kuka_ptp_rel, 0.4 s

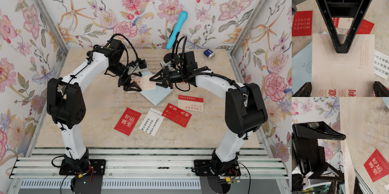R joints 21 104 72 -11 -61 52, 357 -12 189, 3 94 -33, -2 -33 -94, 19. L joints -20 111 98 -60 43 63, 358 50 177, -3 -70 -71, -100 0 4, 89. Camera -134 17 823, 53 0 -85, 0 -100 0

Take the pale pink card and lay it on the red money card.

R: PTP_REL {A1 0.10, A2 0.23, A3 0.30, A4 -0.19, A5 -0.09, A6 -0.05}
R: GRIP(2.3)
L: PTP_REL {A1 -0.05, A2 0.17, A3 0.59, A4 -0.28, A5 -0.14, A6 0.10}
L: GRIP(84.4)
